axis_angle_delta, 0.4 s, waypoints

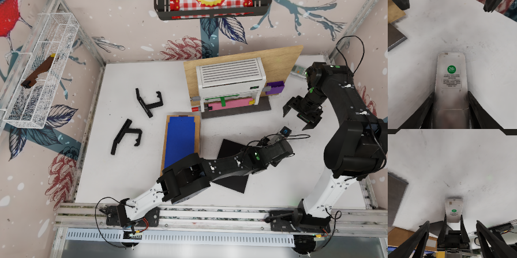R 355 -313 89, -15 15 -98, -68 -73 0, 79. L 279 -249 15, 52 -49 -70, -67 -74 3, 55. Camera 0 5 853, 39 8 -92, 3 -100 -8

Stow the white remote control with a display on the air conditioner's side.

right position: -1.0 1.2 1.7; rotation: 0.40 -0.84 -0.37 12.8; gripper: 8.0
left position: -3.1 3.9 5.1; rotation: -0.79 0.61 -0.03 13.3; gripper: 1.5
